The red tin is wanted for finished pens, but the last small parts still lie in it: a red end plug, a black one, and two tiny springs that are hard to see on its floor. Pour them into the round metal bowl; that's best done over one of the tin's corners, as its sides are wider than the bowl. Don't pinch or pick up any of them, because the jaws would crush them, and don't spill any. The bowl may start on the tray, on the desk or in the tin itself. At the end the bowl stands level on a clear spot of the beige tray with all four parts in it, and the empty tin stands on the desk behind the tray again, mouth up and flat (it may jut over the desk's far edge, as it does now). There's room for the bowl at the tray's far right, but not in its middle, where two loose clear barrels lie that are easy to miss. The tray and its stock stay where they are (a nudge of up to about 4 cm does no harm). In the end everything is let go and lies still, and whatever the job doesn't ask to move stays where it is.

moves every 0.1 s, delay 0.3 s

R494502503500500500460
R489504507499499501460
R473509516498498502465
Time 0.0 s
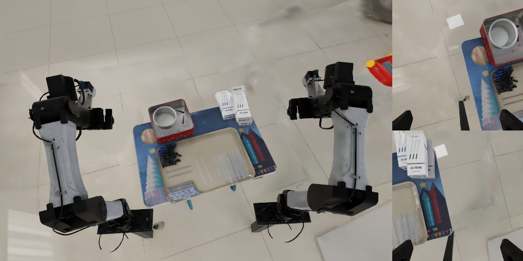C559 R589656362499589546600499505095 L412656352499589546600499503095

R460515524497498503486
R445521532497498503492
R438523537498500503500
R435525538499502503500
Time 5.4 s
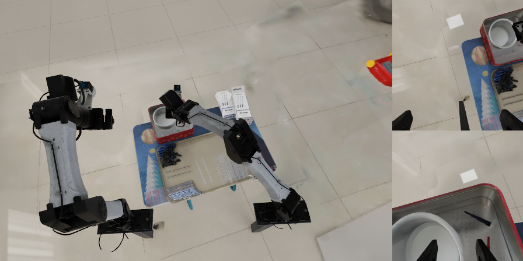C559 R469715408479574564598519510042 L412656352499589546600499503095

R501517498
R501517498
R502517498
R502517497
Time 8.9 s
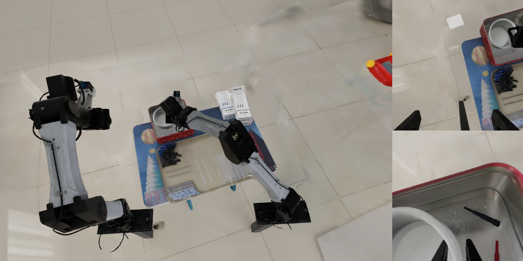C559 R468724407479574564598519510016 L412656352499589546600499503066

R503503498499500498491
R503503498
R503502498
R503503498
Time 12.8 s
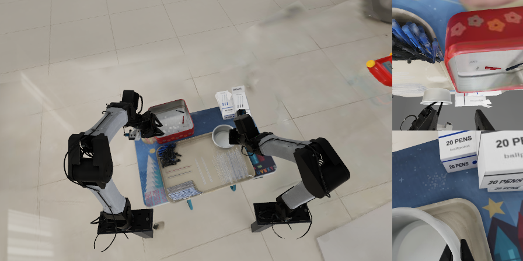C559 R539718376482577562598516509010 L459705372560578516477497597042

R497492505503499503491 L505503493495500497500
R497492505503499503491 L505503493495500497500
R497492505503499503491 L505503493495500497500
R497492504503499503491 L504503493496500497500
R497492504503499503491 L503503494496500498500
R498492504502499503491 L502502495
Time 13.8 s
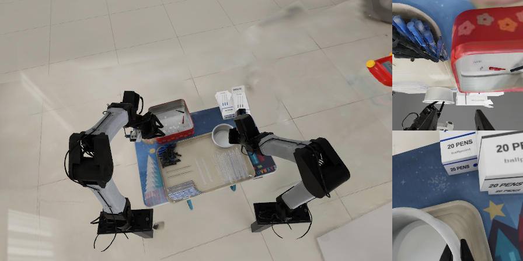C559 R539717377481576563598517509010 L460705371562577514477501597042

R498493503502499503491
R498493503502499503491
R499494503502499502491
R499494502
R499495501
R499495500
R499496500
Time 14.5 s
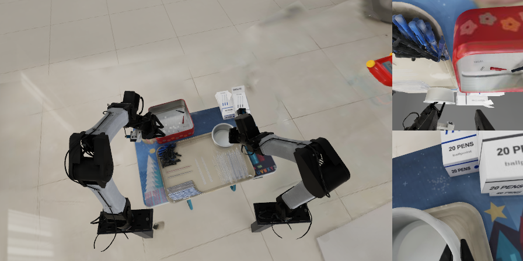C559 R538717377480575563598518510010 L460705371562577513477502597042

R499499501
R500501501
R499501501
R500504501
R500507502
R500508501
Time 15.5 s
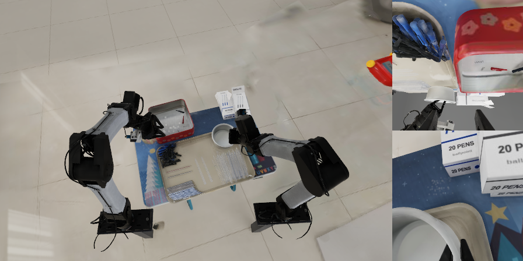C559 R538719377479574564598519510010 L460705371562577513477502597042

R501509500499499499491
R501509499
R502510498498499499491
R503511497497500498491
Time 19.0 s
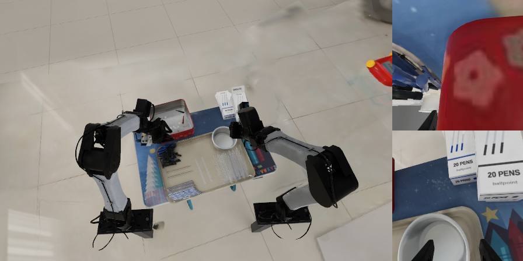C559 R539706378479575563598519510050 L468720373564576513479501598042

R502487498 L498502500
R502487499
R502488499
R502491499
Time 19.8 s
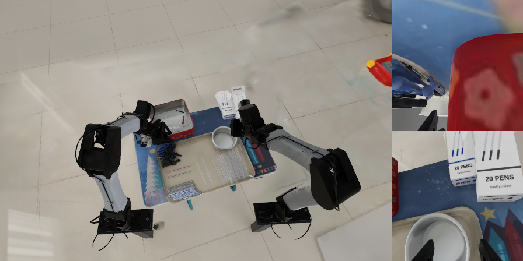C559 R539703377479575562598518510050 L467722372563577513478502598042

R501492500
R501492499
R501492500
R501492500
R501492500
R501492500
R501492500
R500493500
R500496499
hold
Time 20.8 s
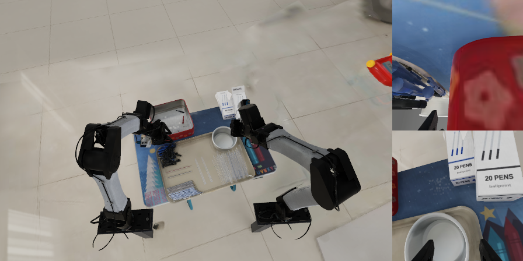C559 R540703377480576562598518510050 L467722372563577513478502598042

R501501498
hold
hold
hold
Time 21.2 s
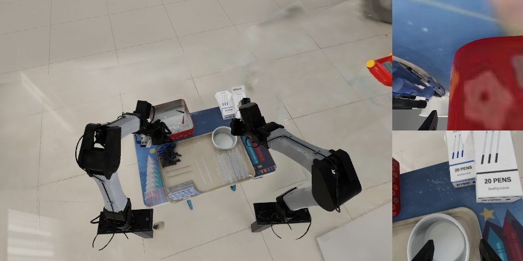C559 R540701377480575563598518510050 L467722372563577513478502598042

R505496499 L500500500500500500460
R510492498499500498500 L500500500500500500460
R524478496496500496500 L500500500500500500480
R534467494494499495500 L500502497
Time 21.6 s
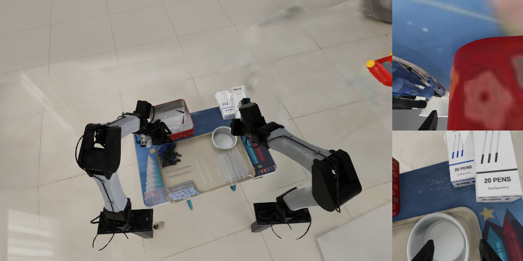C559 R540701377480576562598518510050 L467722372563577513478502598031

R547456488492499493500 L500502496
R554454480489498491500 L500501497
R557458472486497490500 L501493496
R557462467484496489500 L501485494498501500497
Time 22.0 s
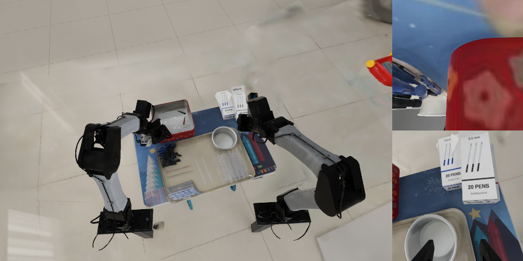C559 R548692378483576562598516507050 L467722374563577514478500598003

R554468463483495490500 L502464495500503500497
R549471461483495491500 L502443496503506501497
R541476463485495492500 L501429498508511505497
R534481466486495494500 L500421504515517508497
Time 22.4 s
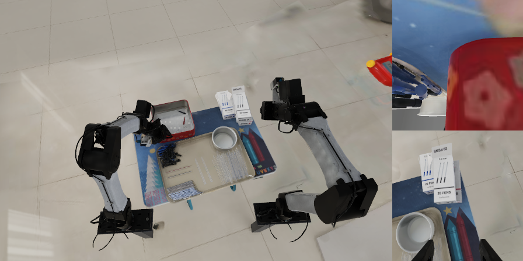C559 R568671376491579560600509503050 L467721373563577514478501598003

R525490472486495495500 L504426508520520511497
R519496478487495497500 L505436510523520513497
R511502484489496498500 L509450509524518515497
R506505488491496500500 L512457511526515516497
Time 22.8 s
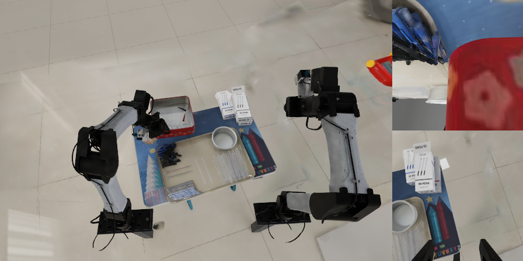C559 R584657367499583555600500502050 L466707373558581509485499599003

R501507493493497501500 L515460514529513516497
R499508497494498501500 L518459519532511515497
R497508500495498501500 L520458523534509514497
R497508501496498502500 L521457527536508513497
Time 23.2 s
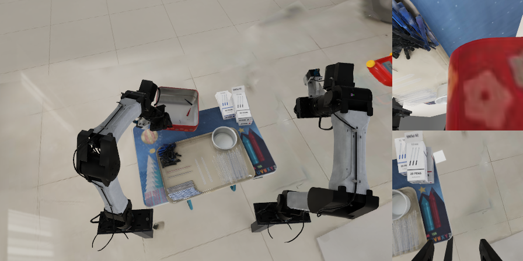C559 R589654362501586550600497504050 L470698373547587511504485599003

R497507502496499502500 L522457527537508512497
R497507502496499502500 L522457527537507511497
R498507502497499501500 L522458526537506510497
R498507502497499501500 L523457526537505510497
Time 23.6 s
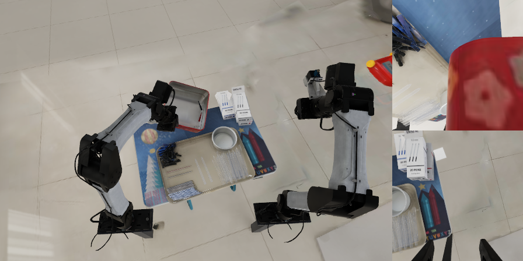C559 R589654361500587549600497505050 L477696373535591523519469593003

R498507502497499501500 L524455526538505509497
R498507502497500502500 L525451526539504508497
R498507502497500502500 L526448526540503507497
R498507502497500502500 L527445526540502506497
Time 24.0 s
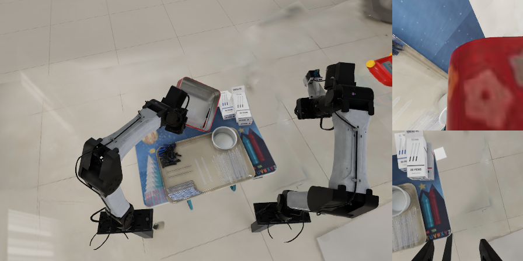C559 R589654361500587549600497505050 L484694374525588539534454582003

R498507502497500502500 L528445524540502504497
R498507502497500502500 L528445522539501503497
R498507502497500501500 L525448520536500501497
R498505501 L523448519533499500497
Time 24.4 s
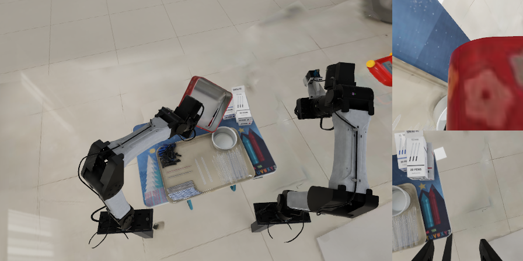C559 R589654361500587548600497505050 L492693375519580557548442566003

R499503500 L520451518529498498497
R499502499 L517455516525498497497
R499502499 L513462515520498496497
R499502499 L511468513516498495497
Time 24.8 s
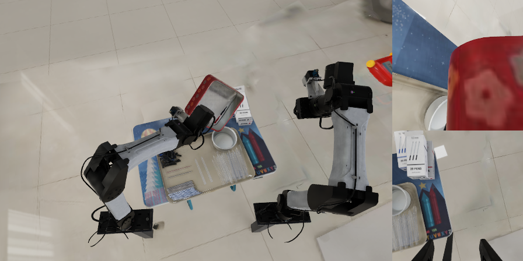C559 R589655362499588547600498505050 L500690375517568571557434549003

R499502499 L508470513514497494497
R499502499 L507471513513497494497
R499502500 L506470513512497494497
R499502499 L506470513512497493497
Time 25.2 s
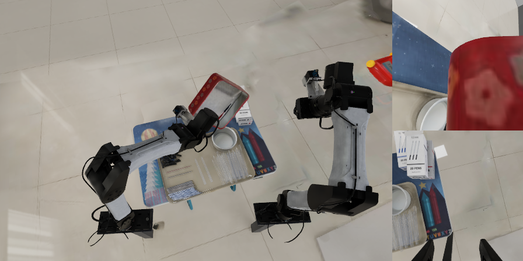C559 R589655362499588547600498505050 L503687375517562577559432542003

R499502499 L506469513512498493497
R499502499 L506469513512498493497
R499502499 L506470512511498493497
R499502499 L506469512511497493497
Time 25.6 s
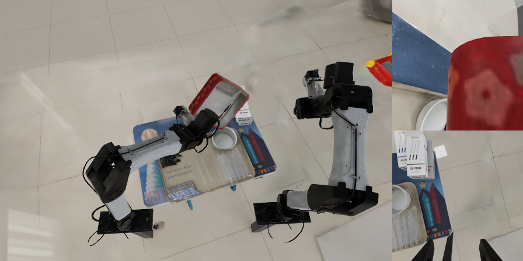C559 R589655362499588547600498505050 L503688375516561577560432542003

R500502499 L506469512511497493497
R500502499 L506469512511497493497
L506469512511497493497
R500502500 L506469512511497493497
L506470512511498493497
L506473510509499493497
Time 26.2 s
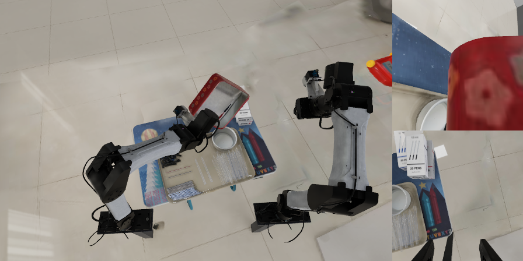C559 R589655362499588547600498505050 L503688375516561578560431541003

L506476508507500494497
R499502499 L505479506506500495497
L505480505505500495497
L505480505505500495497
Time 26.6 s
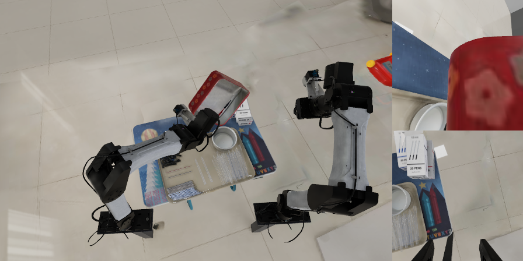C559 R589655362499588547600498505050 L503685377516557581558429539003

L505481505505500495497
L505481505505500495497
L505481505505500495497
L505481505505500495497
L505481505505500495497
L505482504505500495497
L504485503504500496497
L502489501502500497497
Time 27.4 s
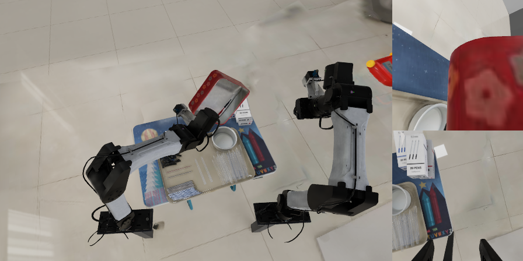C559 R589656362499589546600498505050 L503684377516556581558428538003

L501492500
L501493500
L500494499
L500495499
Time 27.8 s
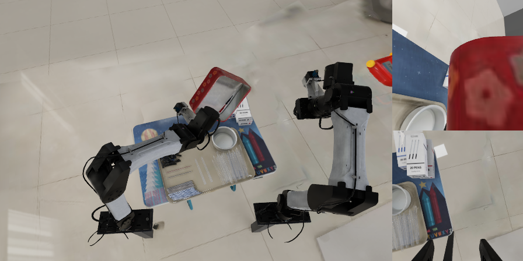C559 R589656362499589546600498505050 L504682379517553583556425537003

L500496499
L500496499
L500494499503500500497
L499493499505500500497
L500494497508500502497
L499497494510500504497
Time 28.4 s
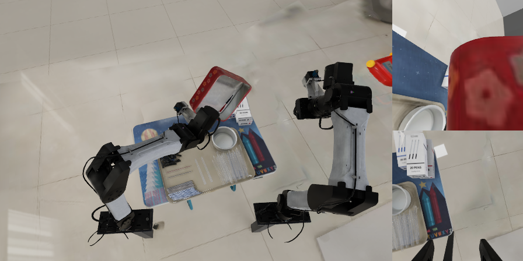C559 R589656362499589546600498505050 L504681379517553583555425536003

L497504489511500507497
L496505486513500508497
L496505485514500508497
L497503485515499507497
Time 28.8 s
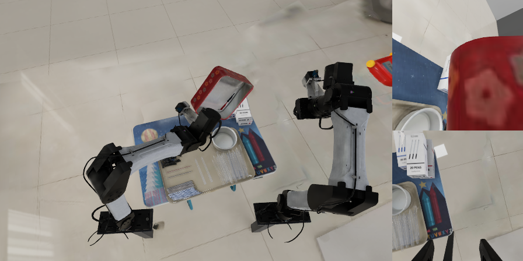C559 R589656362499589546600498505050 L506680378516547587557424530003

L497502486516499506497
L496502486516499506497
L496503488516499506497
L497504489516499506497
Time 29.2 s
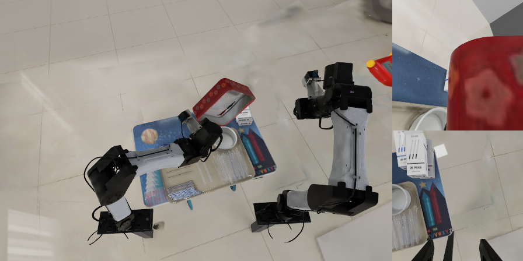C559 R589656362499589546600498505050 L506685373514538592565427520003

L499505490517498505497
L500510490516498506497
L501512489515499507497
L500510489515499507497
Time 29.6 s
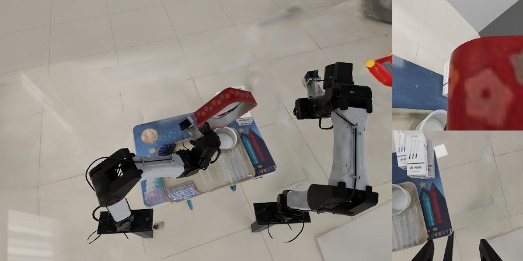C559 R589656362499589546600498505050 L506685369512523597570429508003

L500508489515499506497
L499509489514500506497
L498507491510501505497
L498508492508501505497
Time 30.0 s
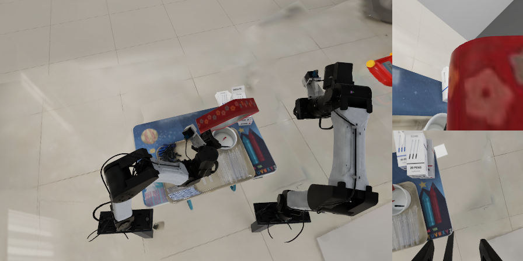C559 R589656362499589546600498505050 L508688366510509599574433498003

L500508494506502504497
L501513493504503505497
L502515494502504506497
L502516495501504506497
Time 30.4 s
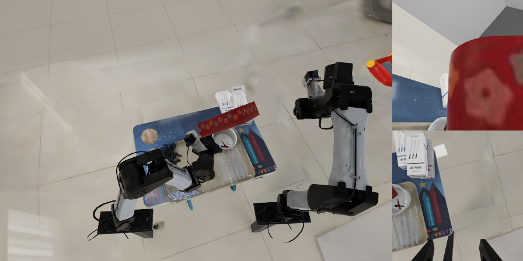C559 R589656362499589546600498505050 L507688364507498600577436493003

L503518496500505506497
L504522496499505507497
L504521496498505507497
L504518496498505507497
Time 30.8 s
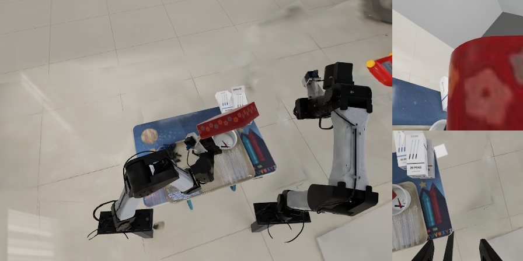C559 R589656362499589546600498505050 L507689363506494600577437491003

L504516496498505506497
L503515497498505505497
L503515497498505505497
L503515497498505505497
